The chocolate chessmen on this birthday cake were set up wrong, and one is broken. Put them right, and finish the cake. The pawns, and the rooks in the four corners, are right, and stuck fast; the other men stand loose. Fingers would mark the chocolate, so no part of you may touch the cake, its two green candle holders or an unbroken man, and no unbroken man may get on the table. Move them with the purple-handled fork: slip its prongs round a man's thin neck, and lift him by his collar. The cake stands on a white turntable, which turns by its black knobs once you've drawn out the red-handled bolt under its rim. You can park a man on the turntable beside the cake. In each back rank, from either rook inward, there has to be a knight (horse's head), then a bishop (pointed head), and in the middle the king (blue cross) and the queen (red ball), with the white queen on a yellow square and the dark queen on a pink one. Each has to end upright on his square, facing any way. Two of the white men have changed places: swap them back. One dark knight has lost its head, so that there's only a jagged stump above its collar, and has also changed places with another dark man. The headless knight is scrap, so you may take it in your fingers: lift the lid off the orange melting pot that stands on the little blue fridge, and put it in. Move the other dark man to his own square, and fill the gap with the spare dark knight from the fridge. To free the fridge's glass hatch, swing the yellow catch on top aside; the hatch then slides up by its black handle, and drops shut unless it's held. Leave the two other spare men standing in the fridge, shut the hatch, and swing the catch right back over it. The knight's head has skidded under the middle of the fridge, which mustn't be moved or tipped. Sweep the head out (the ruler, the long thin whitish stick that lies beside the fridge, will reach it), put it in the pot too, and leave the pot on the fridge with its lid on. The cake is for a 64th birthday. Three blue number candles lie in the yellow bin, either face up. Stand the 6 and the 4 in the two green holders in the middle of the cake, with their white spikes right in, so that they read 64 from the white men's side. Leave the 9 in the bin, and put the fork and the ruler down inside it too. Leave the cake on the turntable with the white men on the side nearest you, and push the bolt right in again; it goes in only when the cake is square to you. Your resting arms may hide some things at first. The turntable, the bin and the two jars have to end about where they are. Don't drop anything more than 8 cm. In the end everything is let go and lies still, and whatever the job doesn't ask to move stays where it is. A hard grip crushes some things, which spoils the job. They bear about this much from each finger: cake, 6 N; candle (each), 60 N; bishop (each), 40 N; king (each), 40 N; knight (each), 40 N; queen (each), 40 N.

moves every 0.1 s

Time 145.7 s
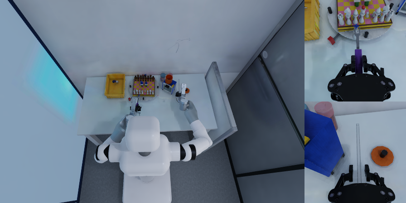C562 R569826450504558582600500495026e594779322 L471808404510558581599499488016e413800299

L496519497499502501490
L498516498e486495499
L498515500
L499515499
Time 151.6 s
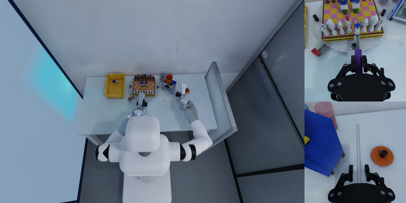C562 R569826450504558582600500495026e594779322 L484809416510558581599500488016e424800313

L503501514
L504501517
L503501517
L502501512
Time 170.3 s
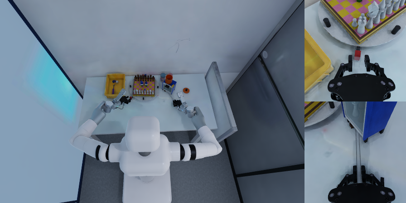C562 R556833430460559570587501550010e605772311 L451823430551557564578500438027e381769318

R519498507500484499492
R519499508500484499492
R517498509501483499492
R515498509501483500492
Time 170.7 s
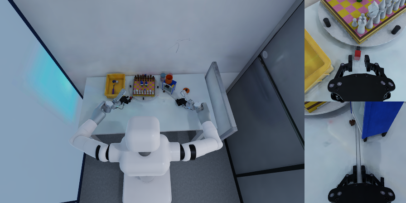C562 R561833432443560557571500571010e605768319 L451823430551557564578500438027e381769318

R509498507500484500492
R506498506500484499492
R498497499501488500492
R494497495501494500492
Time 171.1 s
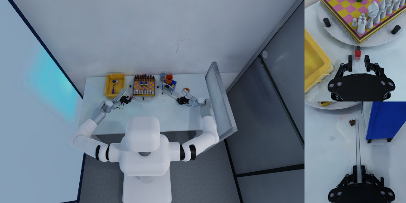C562 R562832432433560545555499583010e602767327 L451823430551557564578500438027e381769318

R492500490500496500492
R495500492499497500492
R497501492
R497500493500498500492
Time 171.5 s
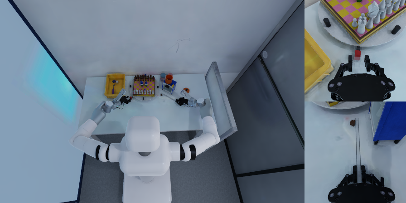C562 R560832430432560542552500585010e602767326 L451823430551557564578500438027e381769318

R497500492
R497500492
R497501492500499500492
R497500493
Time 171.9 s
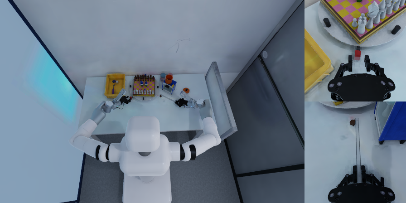C562 R558833427431560541551500586010e603766324 L451823430551557564578500438027e381769318

R499499496
hold
hold
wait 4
R498486498500501502492 L508491496499495494500
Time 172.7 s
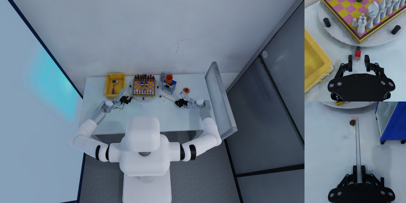C562 R558832426431559541551500586010e604766323 L452823430551556565579498439027e381770318

R496472496499502504492 L516483492499490487500
R488469495499504507492 L519483489500491487500
R479472495499507509492 L516486490500493489500
R475477493499506509492 L515486492500494489500
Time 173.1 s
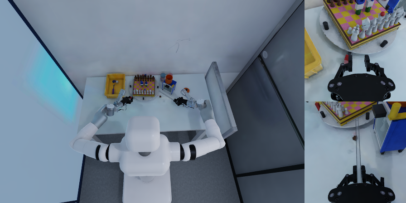C562 R552819425428552546558508581010e608764318 L457816427551548572585484450027e381773313

R473479492499506509492 L516485492500493489500
R471480492499507510492 L516485492500492489500
R471483492499506510492 L516486492500494489500
R470487492498506509492 L515487492499494489500
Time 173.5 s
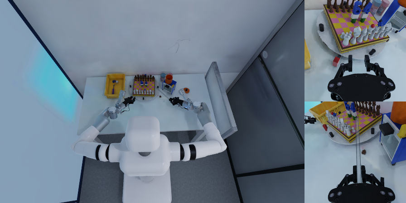C562 R541811422427543553564518574010e609766312 L462811425549540577587470460027e383776309

R467489492498507510492 L515485492499492489500
R466489491499506510492 L516485492500493489500
R465492490499506510492 L516486492500494489500
R464493491499507510492 L514486492500493489500
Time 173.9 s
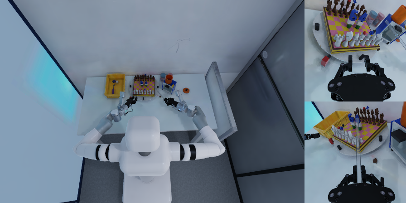C562 R529807420428534560569528566010e607770308 L467805422546534582585457470027e386781306

R463494491498506510492 L515485492500493489500
R464494491498506511492 L515486492500493489500
R463493492499507511492e480525490 L515485493500493489500
R462495491499506511492e478526489 L515486492500493489500
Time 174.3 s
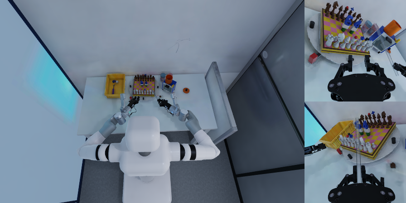C562 R515805417430525567571540558010e601779304 L472800419541527587581445479027e390786304

R462494491499506511492 L515485492500493489500
R464495492499507511492 L515485492499493489500
R465495491498506510492 L514486493500494490500
R476498493498503506492 L510491495500497493500
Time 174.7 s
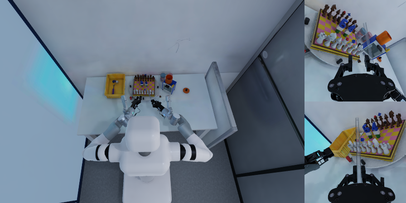C562 R502803414434518573570550551010e593787301 L477795417536522591574434487027e396791302

R481496495500503505492 L508496501500498496500
R482497496500504505492 L507497506500498497500
R480498494499502506492 L507497506500498497500
R484498496499502505492 L505497505
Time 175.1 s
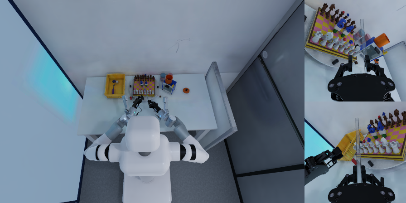C562 R496802413437514576569555547010e588790300 L479794418534521592571431489027e400793303

R488499497499502503492 L505498504501499498500
R489499497500501503492 L504498504
R490498498 L504498504
R490500498500501502492 L504496504501499499500
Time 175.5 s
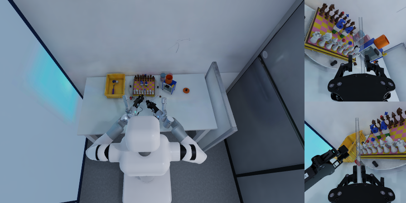C562 R492801412438512577568558546010e585792299 L480794420533520592570430490027e402794304

R491500498499502502492 L504497503e509505501
R492500498499502502492 L504498503500499498500
R494499498 L502499502
R496499498
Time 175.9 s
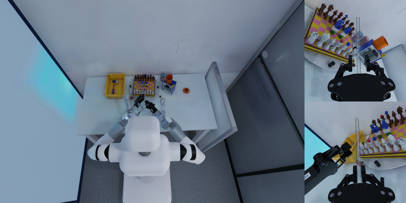C562 R490801412439512579568559544010e583793298 L482793421533520592570429491027e404795304

R498500499
R498499500
R498499500
R498499499
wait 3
L502501506
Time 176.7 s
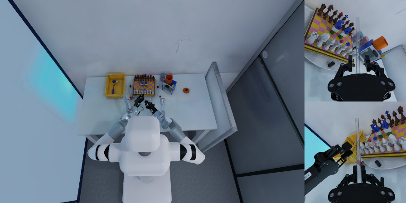C562 R490801411439511579568559544010e582793298 L482793421533520592569428491027e404795304

L505502510
L506501510
L506501508
L505501507
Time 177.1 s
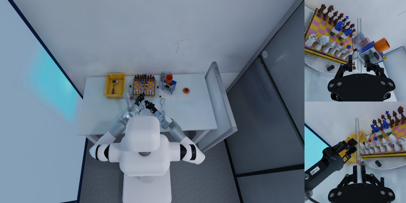C562 R490801411439511579568559544010e582793298 L483794425532520593569428492027e407796307

L505500506
L505500506
L504500504
L504500503
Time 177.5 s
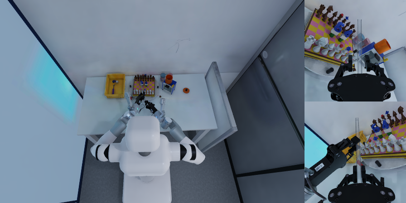C562 R490801411439511579568559544010e582793298 L483795427532520593569428492027e408796309

L504500504
L504499502501502500473
L503499500501501500473
L501500500500501500484
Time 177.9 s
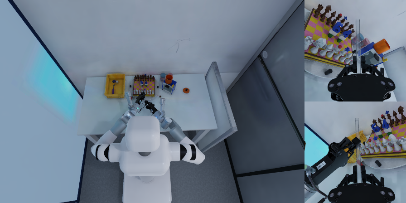C562 R490801411439511579568559544010e582793298 L484795428533519592569428490009e409796309

L501500500500501500492
L501500500500500500492
L501500500500500500492
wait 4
R500500500500499500521
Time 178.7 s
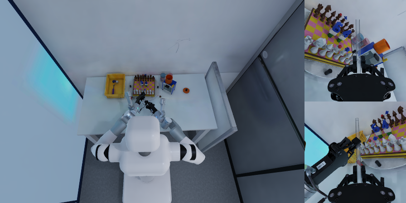C562 R490801411439511579568559544011e582793298 L484795428533519592569428491009e409796310

R500500500500499500521
R500501501500500500516
R501501501
hold
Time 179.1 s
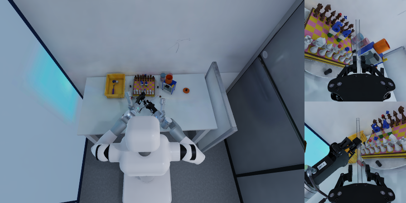C562 R490801411439511578567559544029e583793298 L485795428533519592569428491009e409796310

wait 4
R511500490500500499500
R522500479499499498500
R518501482
R513506500499498494500 L487501508498502505491
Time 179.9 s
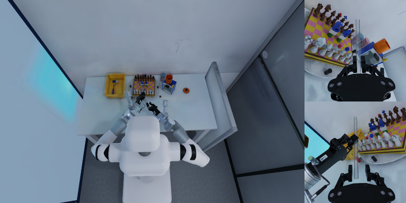C562 R496802406438514577569558544029e589790295 L484795428534521592570429491009e408796310

R512510512498496489500 L475503516497505510491
R515508518499496489500 L470499521498504511491
R516507519500496489500 L471499520497504511491
R516511519499496488500 L471500521497504511491
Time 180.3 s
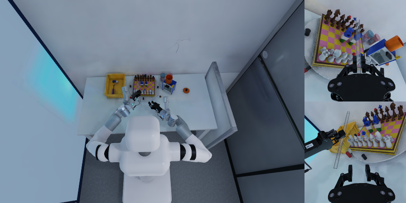C562 R501806412436526573574547548029e592787301 L473797435536532588579440489009e401790315

R514509518499497489500 L471499521498503510491
R513509518499496489500 L473501520497504510491
R514511518498495488500 L471502521497505511491
R515509518498497489500 L471501520498504510491
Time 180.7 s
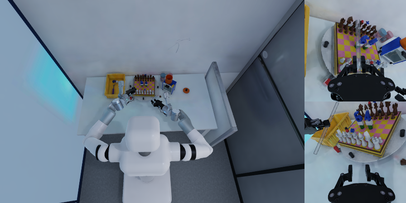C562 R506811419438539568578536551029e594784310 L462798443536542584587452487009e395783321

R514509518499497489500 L472502519497504510491
R514511519499495488500 L472505520496505511491
R514509518498496489500 L473504519497504510491
R514508518498497489500 L473505519497503510491
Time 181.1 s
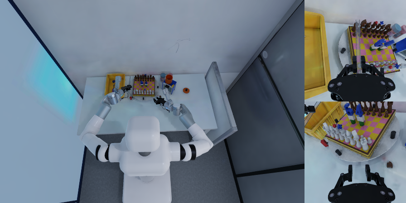C562 R512816426441550563580525555029e595780318 L451801450534551579592464483009e392776328

R514510518499495489500 L472508520496504511491
R513510518499496490500 L473507519497504510491
R514510518498497489500 L472507519497504510491
R512510518498495488500 L471510519496505512491
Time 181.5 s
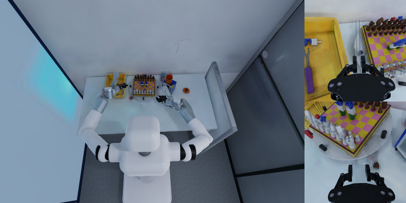C562 R517821433446561558579513560029e594776327 L440805457531561573595478478009e392770334

R511508518499496490500 L473508518496504511491
R512509518499496490500 L475509518496504510491
R513512518498495488500 L474510519496505511491
R512509517498496489500 L474509517496504510491
